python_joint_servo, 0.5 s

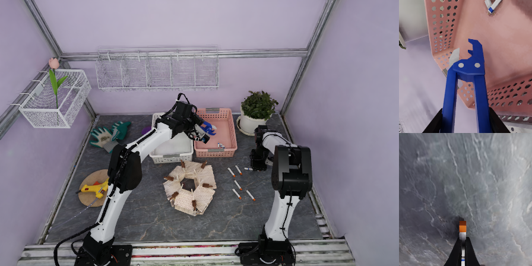R joints -4 113 77 -55 0 95, 354 -329 12, -1 1 -100, -99 16 1, 6. L joints -33 139 126 -26 7 111, 545 -65 131, 58 -52 -63, -29 59 -75, 48. Camera -136 -53 874, 64 -1 -77, -2 -100 0
right.servo_j([-0.071, 1.973, 1.347, -0.951, 0.001, 1.652])
right.gripper.move(0.006)
left.servo_j([-0.574, 2.427, 2.198, -0.457, 0.123, 1.938])
left.gripper.move(0.048)

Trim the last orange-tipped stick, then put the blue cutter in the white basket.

right.servo_j([-0.073, 1.958, 1.375, -0.997, 0.001, 1.650])
right.gripper.move(0.020)
left.gripper.move(0.047)
